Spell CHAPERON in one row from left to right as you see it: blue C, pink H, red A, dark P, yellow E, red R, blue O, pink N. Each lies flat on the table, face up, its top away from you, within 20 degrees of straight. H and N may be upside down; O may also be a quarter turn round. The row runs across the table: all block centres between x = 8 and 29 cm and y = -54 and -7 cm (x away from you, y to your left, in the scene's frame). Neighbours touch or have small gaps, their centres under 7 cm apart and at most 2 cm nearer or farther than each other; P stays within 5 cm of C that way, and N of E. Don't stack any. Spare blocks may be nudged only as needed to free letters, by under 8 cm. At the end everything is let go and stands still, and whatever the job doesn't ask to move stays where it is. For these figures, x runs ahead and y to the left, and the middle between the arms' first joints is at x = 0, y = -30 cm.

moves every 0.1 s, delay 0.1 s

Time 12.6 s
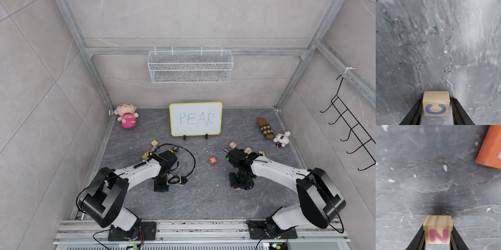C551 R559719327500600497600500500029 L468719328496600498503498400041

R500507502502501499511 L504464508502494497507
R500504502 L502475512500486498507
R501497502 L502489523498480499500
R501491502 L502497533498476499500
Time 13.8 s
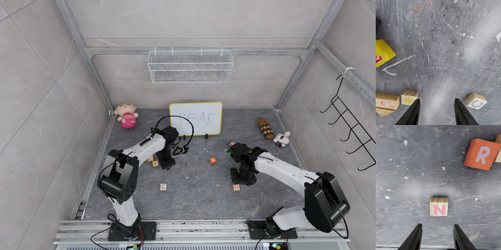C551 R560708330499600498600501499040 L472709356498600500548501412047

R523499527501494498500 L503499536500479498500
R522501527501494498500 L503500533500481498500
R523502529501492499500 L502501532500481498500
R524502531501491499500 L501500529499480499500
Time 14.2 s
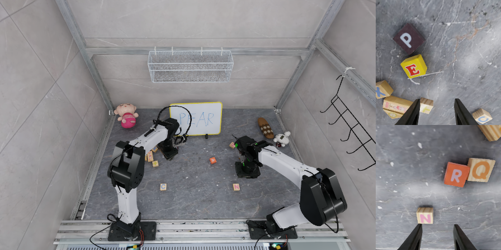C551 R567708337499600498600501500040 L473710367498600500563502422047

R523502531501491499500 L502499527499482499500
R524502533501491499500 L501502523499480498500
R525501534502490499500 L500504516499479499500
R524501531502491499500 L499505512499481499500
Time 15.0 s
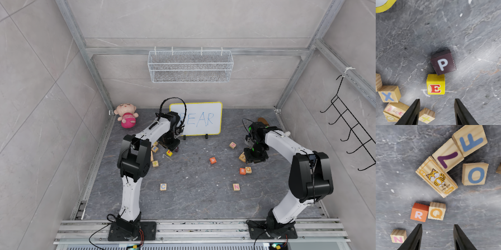C551 R583708358498600499600502509040 L474711377497600499582502442047

R522503525500493498500 L499511502
R521503522500493498500 L499512502
R516503514499494498500 L499511501
R514505511499495498500 L499509501
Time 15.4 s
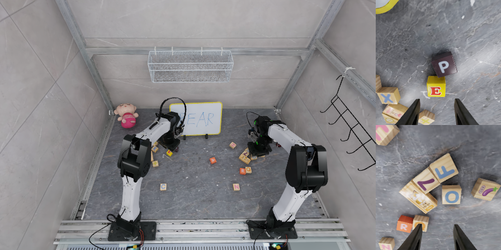C551 R588708366498600500599502513040 L475712377498600500582502443047

R512506510499495498500 L499508500
R512507510499496498500 L499508500
R510507508499497498500 L499508500
R507508505 L499508500
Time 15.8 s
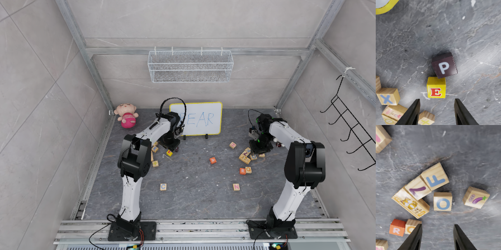C551 R591709369498600499599502516040 L475712377498600500582502443047

R505510502 L499507500
R505512501 L499507500
R505514502 L499506500
R505516501 L500505501
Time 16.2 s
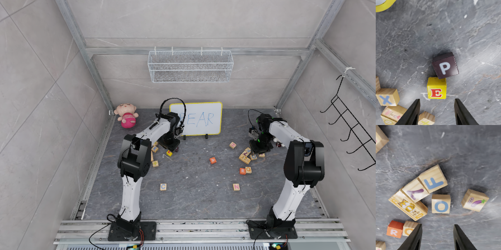C551 R591710369498600499599502517040 L474713377498600500582502443047

R505515500 L500505500
R505513500 L500505500
R505510501 L500505500
R505509501 L500505500
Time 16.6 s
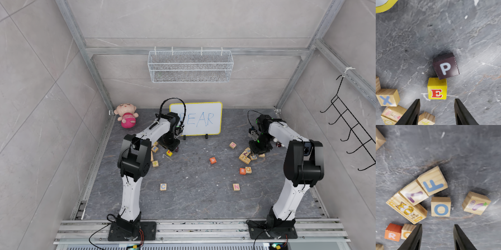C551 R591711369498600499598502517040 L474713378498600500583502444047

R505509500 L500505500
R505509500 L500504500
R505509500 L501503500
R505509500 L502501500
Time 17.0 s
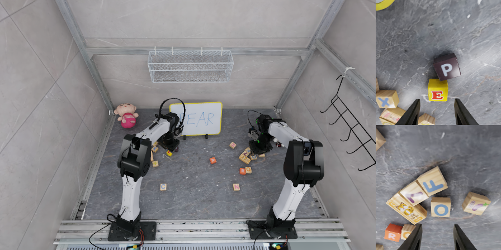C551 R591711369498600499598502517040 L474714378498600499583501444047

R504509500
R505509500
R504508500
R504507499
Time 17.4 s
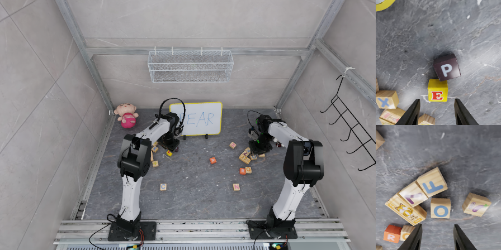C551 R591712370498600499598502517040 L474714378498600499583501444047

R503507499
R503507499
R503506499
R503506499
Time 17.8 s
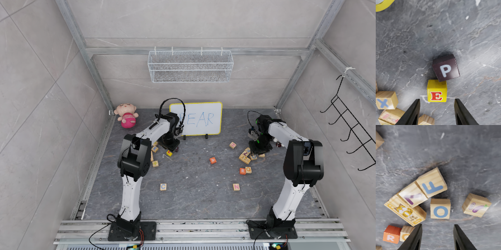C551 R591712370498600499598502517040 L474714378499600499583500444047

R503506499
R503506499
R503506499
R503505499
R503504500
R502502500
hold
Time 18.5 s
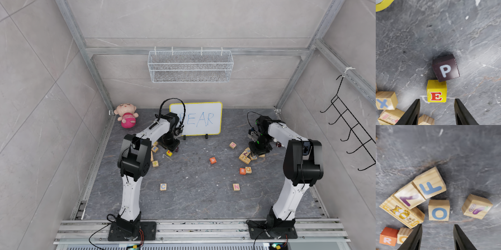C551 R592713369499600498598501518040 L474714378499600499583500444047

hold
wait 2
R501506500 L499503499
R501513501 L497505498500499500500
R501517501 L497509498
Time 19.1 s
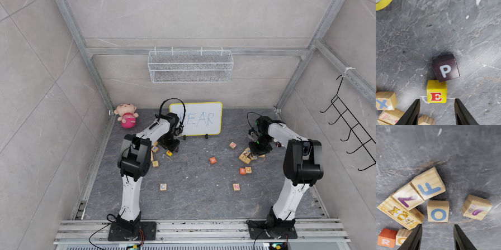C551 R592715369500600498598501518040 L474715377499600498583500444047

R501518502 L498511500
R501515503 L499511503
R501512504 L500511504
R500510504 L500511505
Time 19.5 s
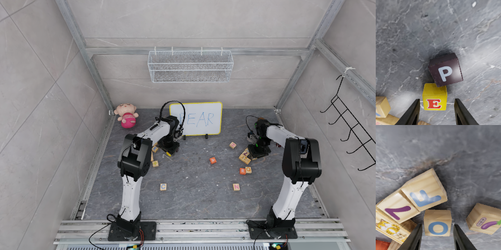C551 R592720369500600497598501518040 L474719376499600498583500444047

R500510503 L500511504
R500511503 L499510504
R500513501 L499509503
R499514501501500500460 L499510503
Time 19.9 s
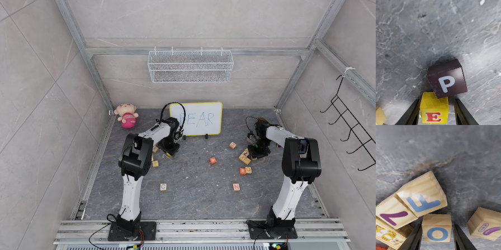C551 R592721369500600497598501518040 L474721376499600498583500444047

R499515501501500500460 L499513502
R498513500500500501472 L499514502501499500460
R497510500499500501472 L499515502501499500460
R497497500499500501472 L498513500500500500472
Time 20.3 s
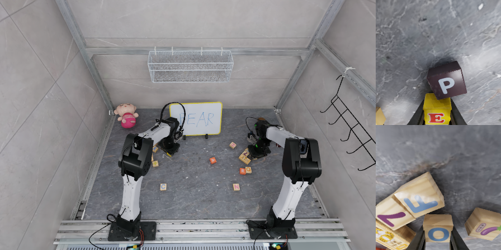C551 R593721369501600499598500518029 L474722377499600499583500445028

R497484499 L498509500500500501474
R497467500 L497496500500500501474
R497450502 L497483500499500501474
R498455502 L498476501
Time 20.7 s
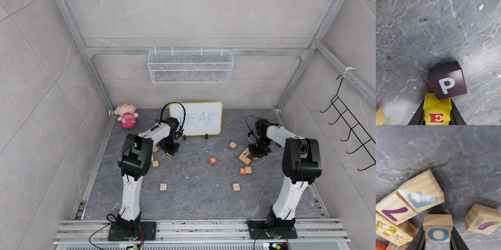C551 R593717370501600498598500518029 L474721376499600499583500445028

R498467498 L498471502
R497480493 L499471503
R498486494 L498474501
R498486498 L498475501
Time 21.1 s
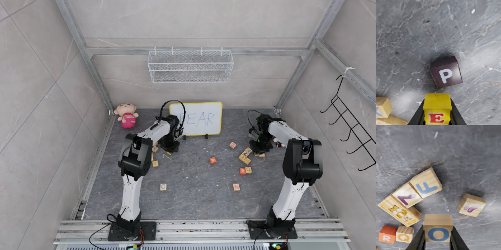C551 R593712370501600497598500518029 L474717376499600497583500445028

R498486500 L498475502
R498486500 L499474503
R498486501 L499473503503500499490
R498486501 L499473503504500499490
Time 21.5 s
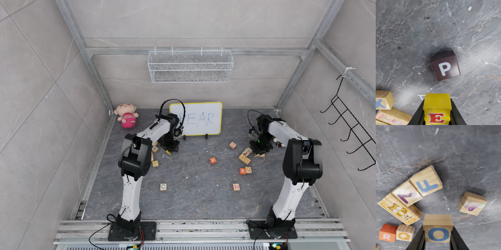C551 R593712369501600496598500518029 L474715376498600496583499445028

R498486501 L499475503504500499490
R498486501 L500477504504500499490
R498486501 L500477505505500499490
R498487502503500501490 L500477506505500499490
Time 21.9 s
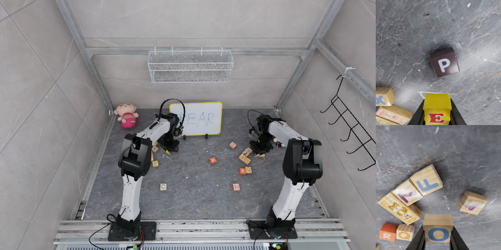C551 R593711369501600496598500518029 L474714376498600495583499445028

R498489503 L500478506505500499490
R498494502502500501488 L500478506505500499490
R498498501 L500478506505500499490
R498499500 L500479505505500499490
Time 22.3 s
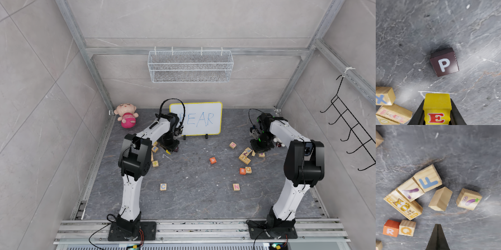C551 R593709369501600498598500518000 L474714376498600495583499445028

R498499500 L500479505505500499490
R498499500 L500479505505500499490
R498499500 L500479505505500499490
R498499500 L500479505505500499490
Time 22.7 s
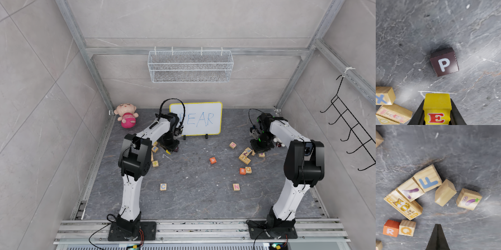C551 R593709369501600498598500518000 L474713376498600495583499445028

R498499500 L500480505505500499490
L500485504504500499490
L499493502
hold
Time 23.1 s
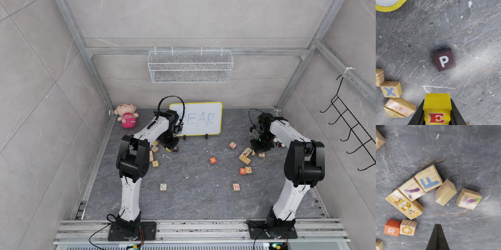C551 R592708370500600499598500518000 L474708377499600499583500445028

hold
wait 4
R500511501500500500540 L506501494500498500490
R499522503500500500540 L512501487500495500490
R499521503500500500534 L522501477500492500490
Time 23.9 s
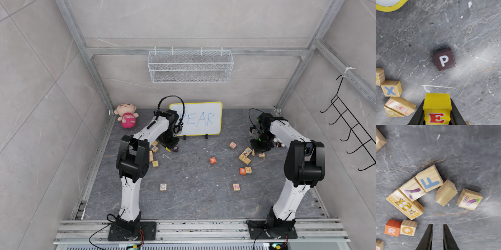C551 R592709369500600499598501518038 L474708376499600499585500447028

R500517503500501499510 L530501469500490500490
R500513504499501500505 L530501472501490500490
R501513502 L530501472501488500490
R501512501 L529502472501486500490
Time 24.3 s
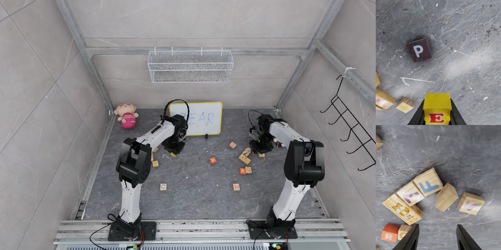C551 R592710370500600500598500518048 L483708367499600498588500453028

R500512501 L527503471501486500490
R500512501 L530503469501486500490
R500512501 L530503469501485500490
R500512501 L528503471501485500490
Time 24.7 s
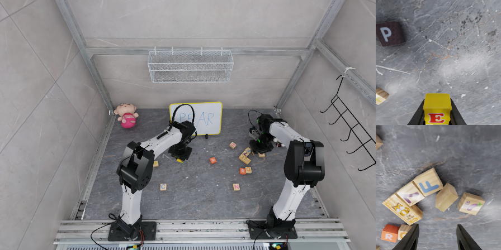C551 R592710370500600500598500518048 L492707357499600498593500463028

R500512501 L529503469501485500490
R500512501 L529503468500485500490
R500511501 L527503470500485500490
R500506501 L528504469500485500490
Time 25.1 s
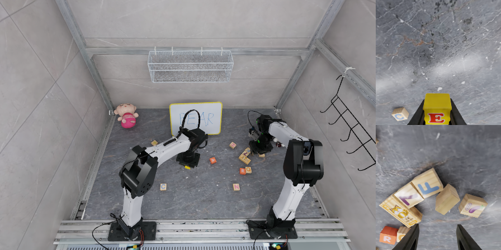C551 R592713370500600498598501518048 L502707348499600499596501474028

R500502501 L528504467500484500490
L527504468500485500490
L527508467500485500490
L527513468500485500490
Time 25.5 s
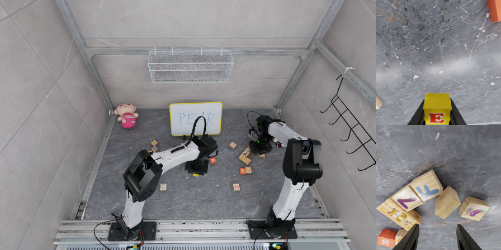C551 R592713370500600498598501518048 L511707338500600499599500485028

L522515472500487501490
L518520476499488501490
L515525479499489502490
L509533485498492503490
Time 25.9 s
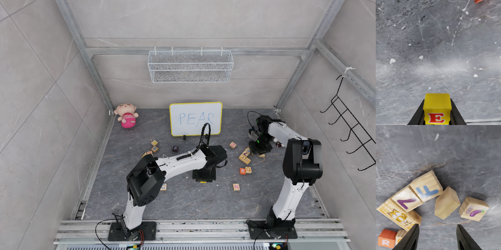C551 R592713370500600499599501517048 L518708331502600501600498496028

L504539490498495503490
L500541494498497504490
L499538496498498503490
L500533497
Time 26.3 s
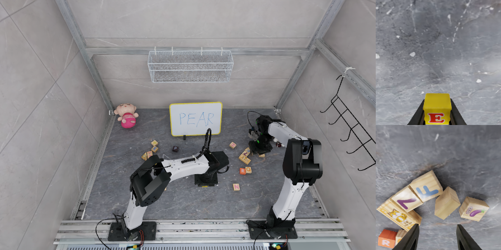C551 R592713370500600499599501517048 L520715329501600500600499500028

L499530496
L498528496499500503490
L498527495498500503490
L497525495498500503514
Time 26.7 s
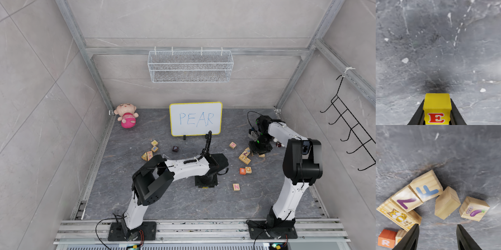C551 R592713370500600498599501517048 L520719329502600501600498500028

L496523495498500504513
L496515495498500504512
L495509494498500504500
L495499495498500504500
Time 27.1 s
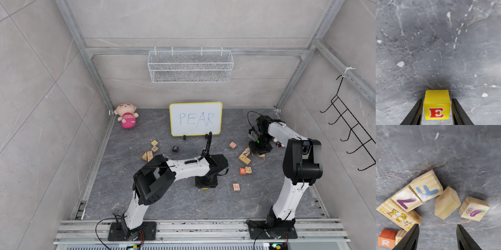C551 R592714370500600498599501517048 L521720329503600501600497500040

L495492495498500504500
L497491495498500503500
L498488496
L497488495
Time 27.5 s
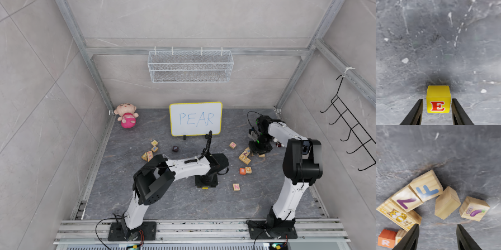C551 R592714370500600498599501517048 L520718329500600500600500500040

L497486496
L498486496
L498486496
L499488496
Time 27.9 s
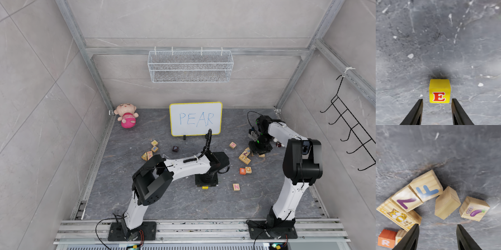C551 R592714370500600498599501517048 L520714329500600500600500500040

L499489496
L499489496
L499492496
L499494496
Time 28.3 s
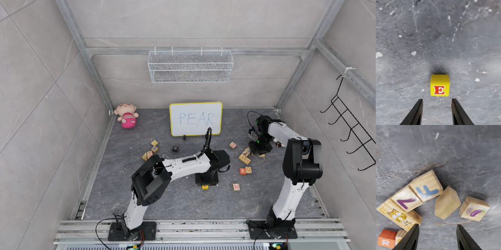C551 R592714370500600498599501517048 L520712329500600500600500500040

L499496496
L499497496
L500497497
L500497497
